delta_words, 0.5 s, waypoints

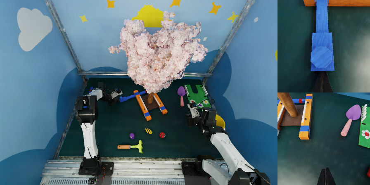R 334 747 418, -25 64 72, 94 0 33, 0. L -165 856 617, 63 72 27, 41 -1 -91, 0. Camera 870, 1 77 64, 100 -1 0

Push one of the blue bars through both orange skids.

R right 0 tipaway 0 L right 49 up 7 away 27 tipaway 2 cw 1 tipright 1
